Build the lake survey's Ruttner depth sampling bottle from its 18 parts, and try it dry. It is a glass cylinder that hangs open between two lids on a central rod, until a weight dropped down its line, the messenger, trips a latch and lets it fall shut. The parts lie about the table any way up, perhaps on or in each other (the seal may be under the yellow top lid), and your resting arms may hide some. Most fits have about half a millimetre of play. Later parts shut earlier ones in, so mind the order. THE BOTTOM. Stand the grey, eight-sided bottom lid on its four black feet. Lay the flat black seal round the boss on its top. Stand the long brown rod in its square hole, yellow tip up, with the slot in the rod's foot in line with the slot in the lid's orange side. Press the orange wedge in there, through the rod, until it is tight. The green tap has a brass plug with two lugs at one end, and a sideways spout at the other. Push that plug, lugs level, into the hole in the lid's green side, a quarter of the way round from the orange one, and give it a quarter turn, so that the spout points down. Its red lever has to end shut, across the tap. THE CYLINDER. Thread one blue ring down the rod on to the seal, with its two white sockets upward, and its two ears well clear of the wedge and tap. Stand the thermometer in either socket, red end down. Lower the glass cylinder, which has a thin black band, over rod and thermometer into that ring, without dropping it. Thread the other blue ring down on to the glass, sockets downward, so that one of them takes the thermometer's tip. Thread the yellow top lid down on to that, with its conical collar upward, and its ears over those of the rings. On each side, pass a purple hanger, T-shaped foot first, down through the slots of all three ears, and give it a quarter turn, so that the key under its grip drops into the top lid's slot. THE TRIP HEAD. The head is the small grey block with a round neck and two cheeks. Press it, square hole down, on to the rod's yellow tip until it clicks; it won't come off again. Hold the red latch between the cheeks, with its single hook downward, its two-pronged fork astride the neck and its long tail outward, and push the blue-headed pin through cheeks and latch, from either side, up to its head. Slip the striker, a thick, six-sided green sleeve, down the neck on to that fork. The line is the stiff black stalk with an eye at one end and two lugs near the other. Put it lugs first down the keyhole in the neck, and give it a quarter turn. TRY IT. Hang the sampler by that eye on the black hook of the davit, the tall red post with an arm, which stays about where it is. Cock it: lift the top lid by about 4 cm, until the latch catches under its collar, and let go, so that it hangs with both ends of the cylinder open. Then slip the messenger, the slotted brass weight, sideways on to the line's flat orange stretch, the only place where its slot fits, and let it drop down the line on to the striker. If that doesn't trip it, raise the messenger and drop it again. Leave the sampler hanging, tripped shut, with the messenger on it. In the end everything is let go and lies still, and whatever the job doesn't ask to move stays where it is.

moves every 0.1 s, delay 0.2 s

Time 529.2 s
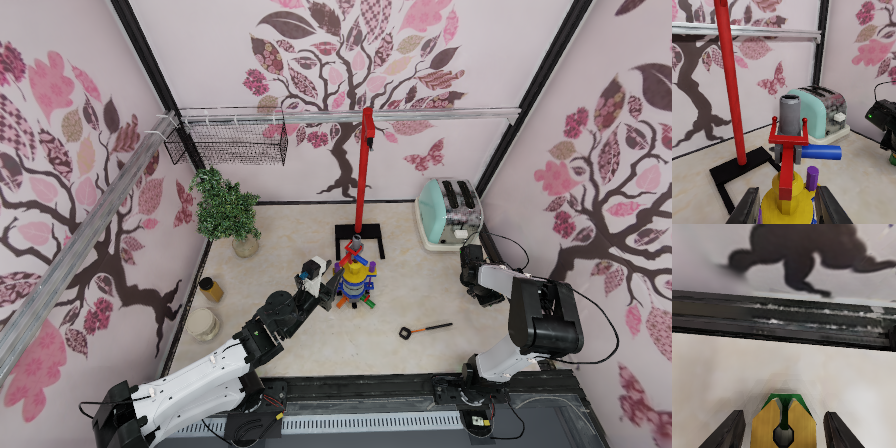C550 R627711348570571507510501400050 L498651337560501580580502440034

R501508499
R501508499
R501508498
R501507498
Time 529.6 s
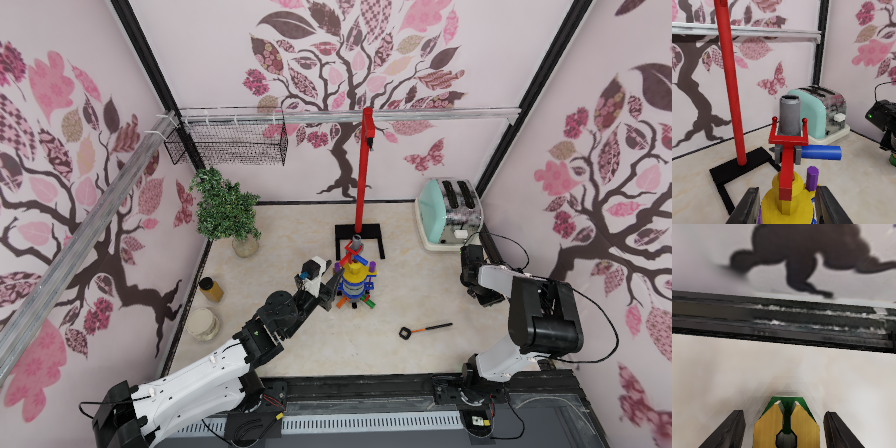C550 R628711348570571508510501401050 L498651337560501580580502440034

R501504499
hold
hold
hold
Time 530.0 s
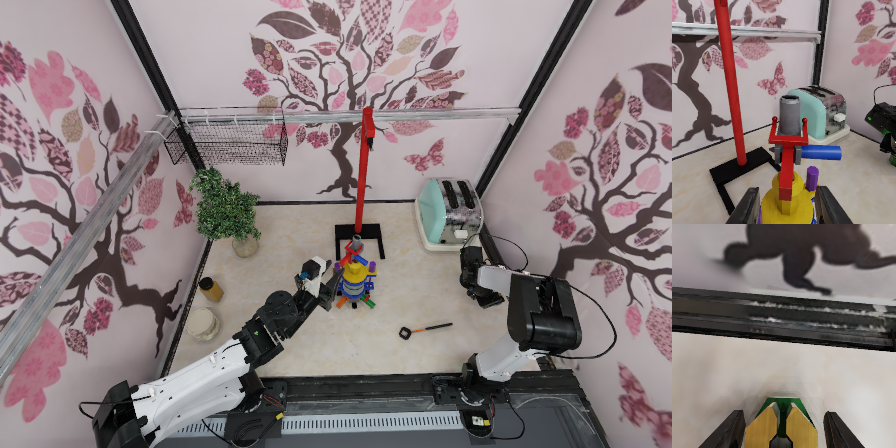C550 R628713348570571507510500400050 L498651337560501580580502440034

R500500500500500500460
R500500500500500500460
R500500500500500500467
R500500500500500500467
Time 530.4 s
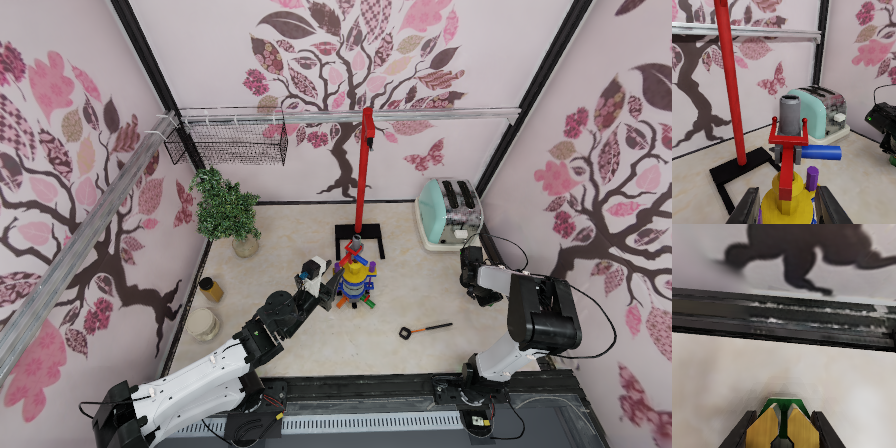C550 R628713348570571507510500400033 L498651337560501580580502440034

R500500500500500500466
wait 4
R499494497498500500490
R498488494496499501490
R491483503497494500490
R484479511499489500490
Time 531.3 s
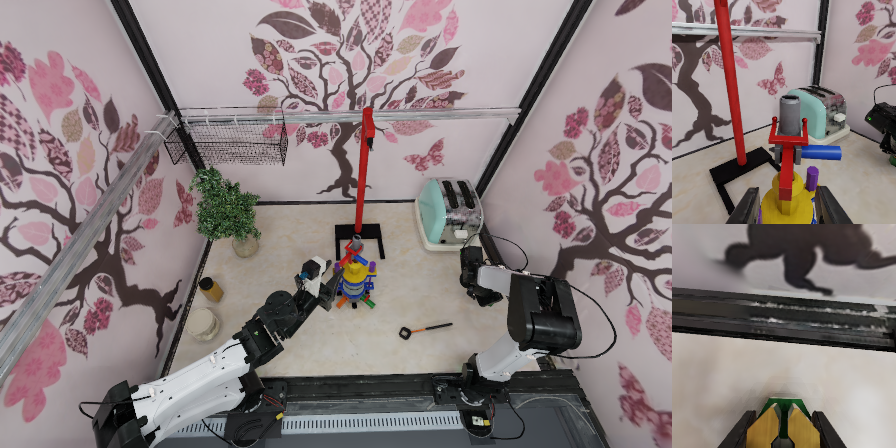C550 R628713348570571507510500400034 L498651337560501580580502440034

R469475525502481499490
R455471538506473499490
R441473542508467498490
R433476542509464498490
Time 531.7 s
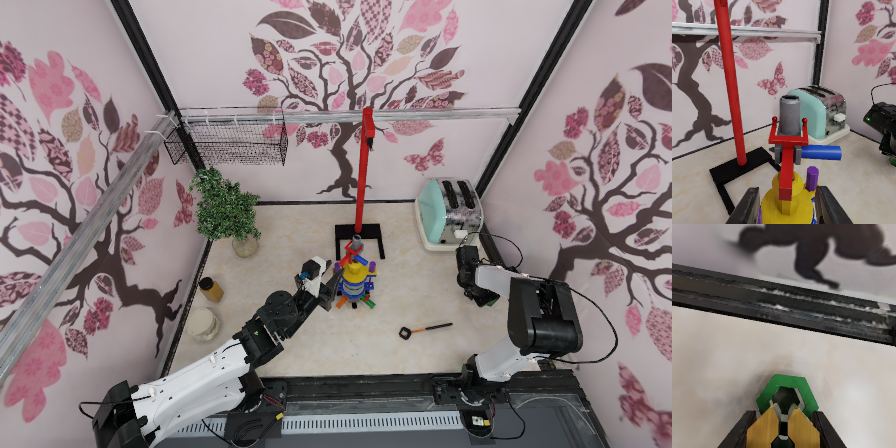C550 R622712349567573511522495403034 L498651337560501580580502440034

R434485535509467499490
R439493527509471499490
R455501518508479500490
R467505514508485500490
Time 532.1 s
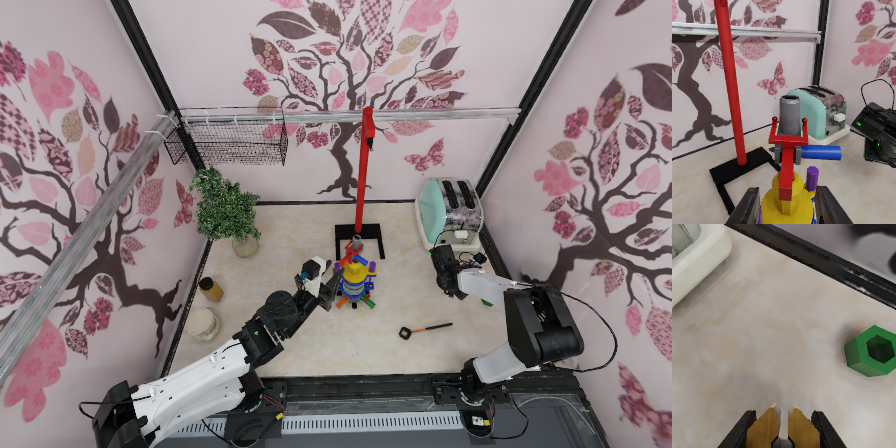C550 R601710358557573537556497417034 L498651337560501580580502440034

R479507512507491500490
R484508511506494499490
R488505510506496500490
R490502510507497500490
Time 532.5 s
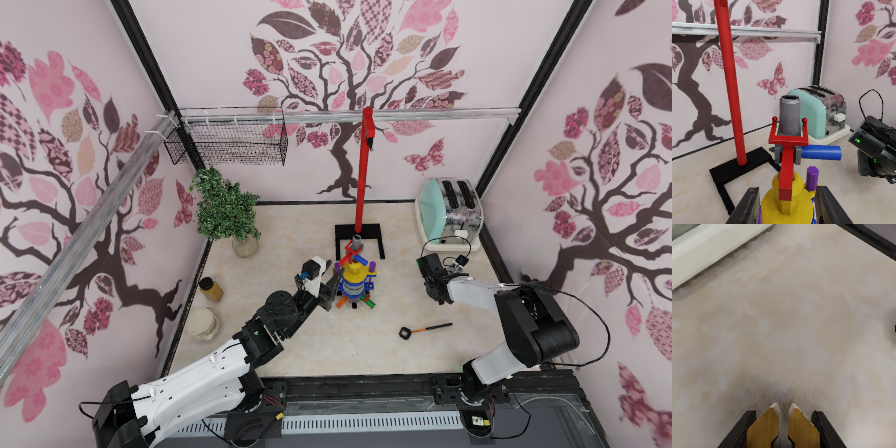C550 R591716358551573545569497428034 L498651337560501580580502440034

R492500509506497500490
R493500508505497500490
R494497508505498500490
R494494509506499500490
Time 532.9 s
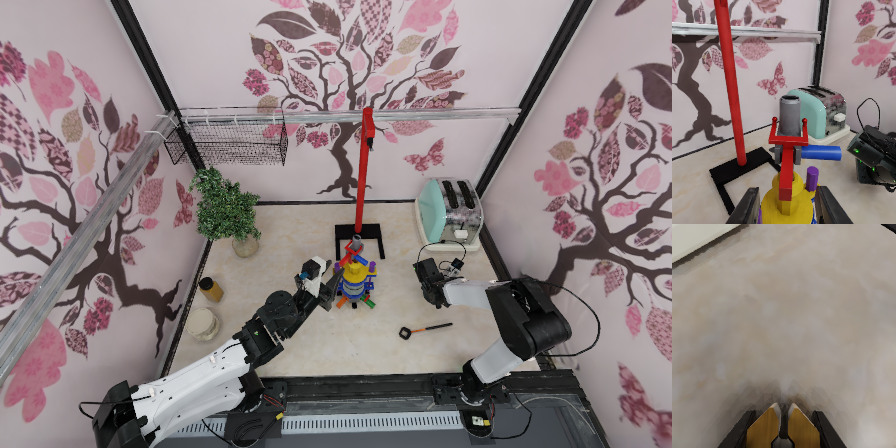C550 R590719357550574546571496429034 L498651337560501580580502440034

R494492509506499500490
R494491509506499500490
R495491509506499500490
R496492508506499500490
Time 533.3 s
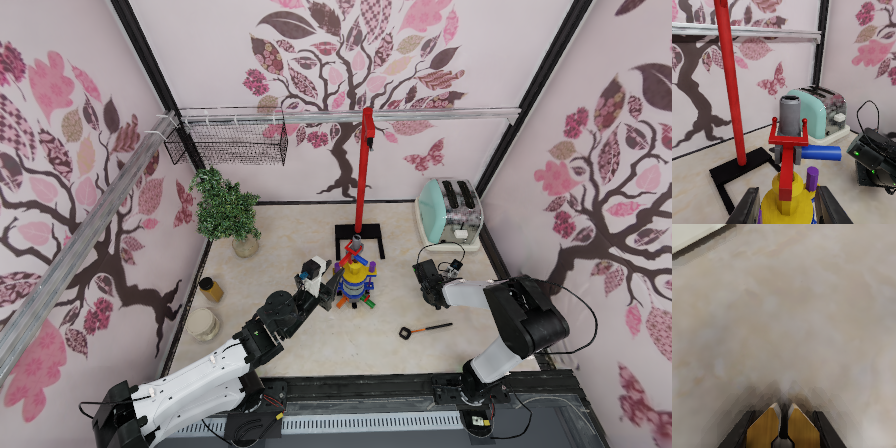C550 R590720357549574546571496430034 L498651337560501580580502440034

R497492508505500500490
R499493506504500499490
R500494504503501499490
R501494503
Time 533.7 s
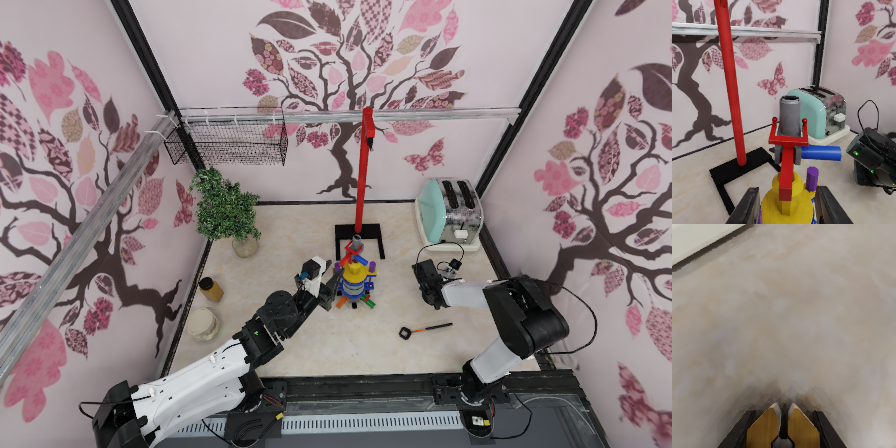C550 R589720358548573549572499431034 L498651337560501580580502440034

R501495503
R501495502
R500496502
R500496502
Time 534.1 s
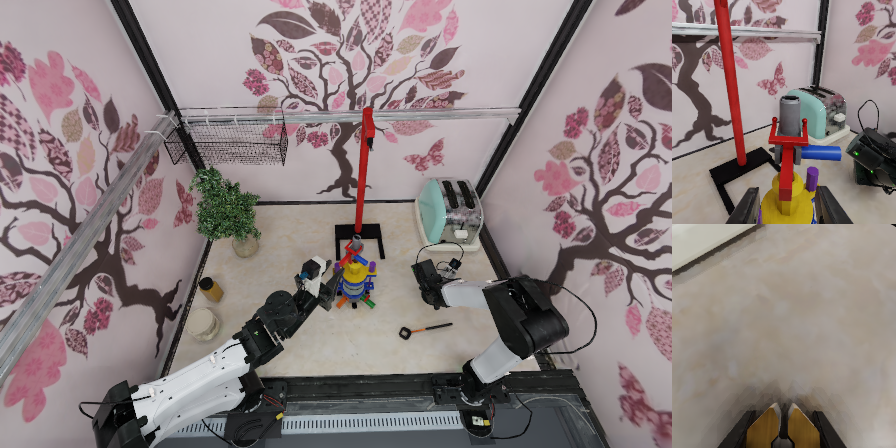C550 R589719359549572550572499431034 L498651337560501580580502440034

R499497502
R499497502
R499498502
hold
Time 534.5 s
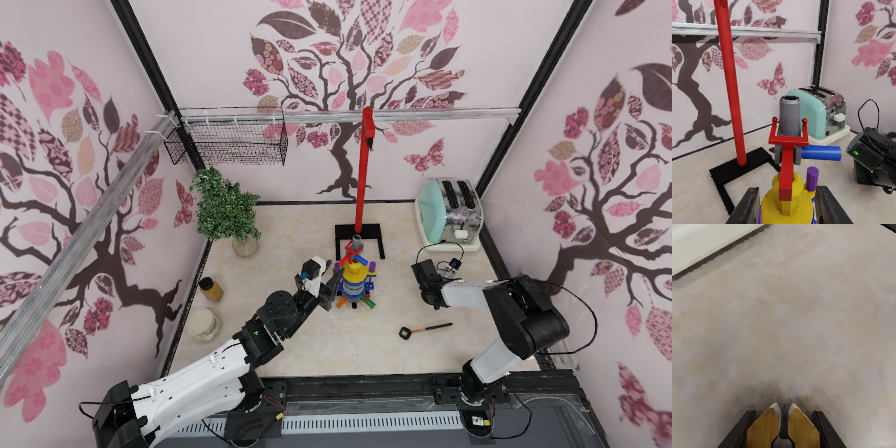C550 R589719359549571550572499431034 L498651337560501580580502440034

hold
hold
hold
hold
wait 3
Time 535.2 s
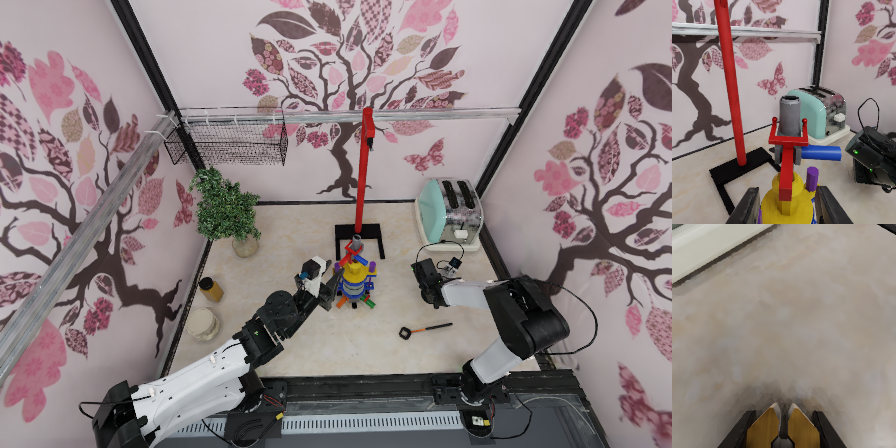C550 R589718359549571550572500430034 L498651337560501580580502440034

hold
R500501501
R500502502501500500490
R500504502
R500507501
R500508501
R500510499499499500490
R501511497
R501512496
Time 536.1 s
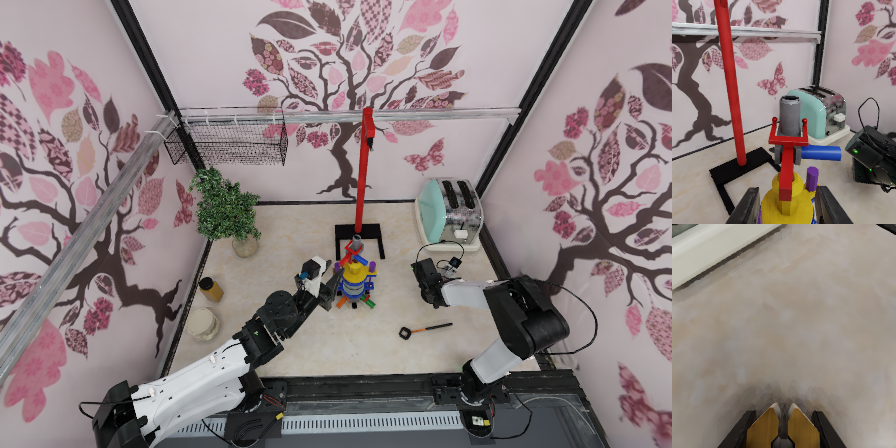C550 R588718360549571552572501430034 L498651337560501580580502440034

R502512495497499499490
R502512495497499499490
R502512494497499499490
R502512494497499499490
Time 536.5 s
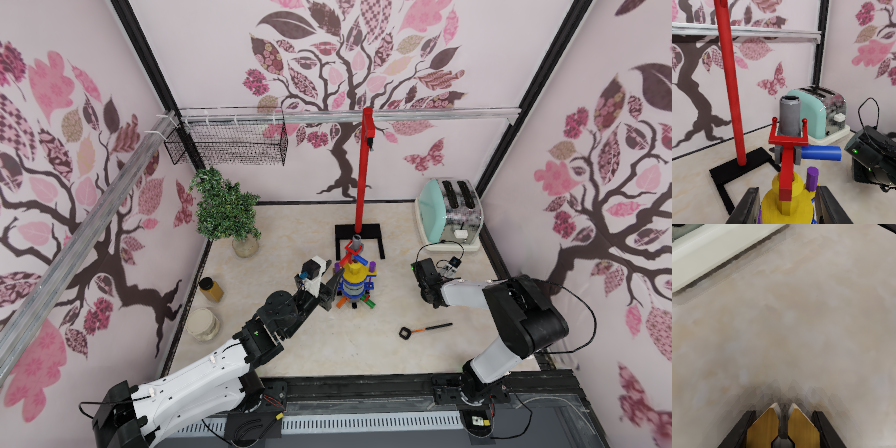C550 R588718361548570552572502430034 L498651337560500580580502440034

R502512494497499499490
R502510495497499499490
R501506497
R500500500
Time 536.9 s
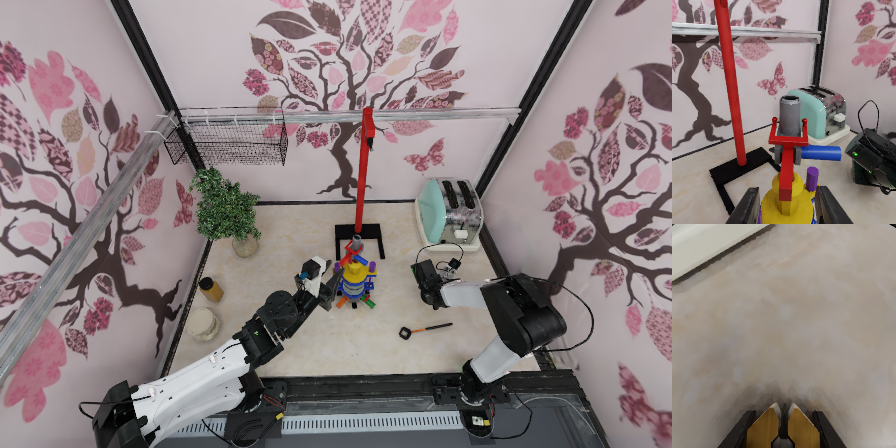C550 R589720360549571551572501430034 L498651337560500580580502440034

R500500500
hold
hold
R500500500500500500514
